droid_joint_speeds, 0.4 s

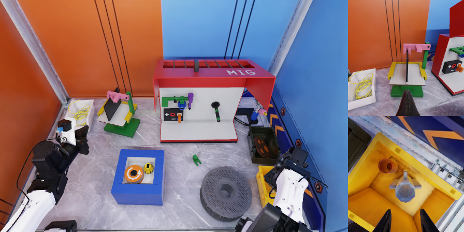R joints -38 67 42 -47 7 18, 176 -468 93, 18 -29 -94, -85 -53 0, 41. L joints 3 52 26 22 18 2, 338 268 257, 96 -26 -8, -26 -97 -1, 0. Camera -127 -58 873, 65 -1 -76, -1 -100 0

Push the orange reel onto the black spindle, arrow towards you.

[0.03, -0.06, 0.19, -0.27, 0.00, 0.01, 0.57, 0.00, 0.00, 0.00, 0.00, 0.00, 0.00, 1.00]
